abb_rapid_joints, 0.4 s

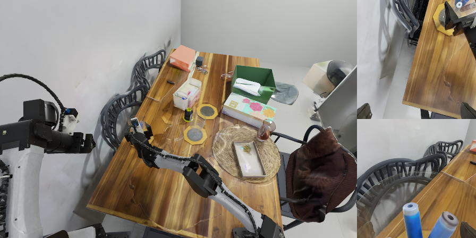R joints 54 158 127 23 36 4, 499 211 114, 94 31 -11, 31 -95 2, 92. L joints 13 78 98 -85 6 12, 274 353 303, 44 -1 -90, -2 -100 0, 93. Camera -58 12 825, 64 -3 -76, -4 -100 0
T_ROB_R: MoveAbsJ [53.9,158.4,127.2,23.2,35.8,3.6], vmax, fine, tool0;
T_ROB_R: g_MoveTo 92.3;
T_ROB_L: MoveAbsJ [12.6,77.6,97.6,-84.5,6.2,12.3], vmax, fine, tool0;
T_ROB_L: g_MoveTo 93.2;

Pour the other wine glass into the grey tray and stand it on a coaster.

T_ROB_R: MoveAbsJ [53.8,158.4,127.2,23.1,35.8,3.5], vmax, fine, tool0;
T_ROB_R: g_MoveTo 93.0;
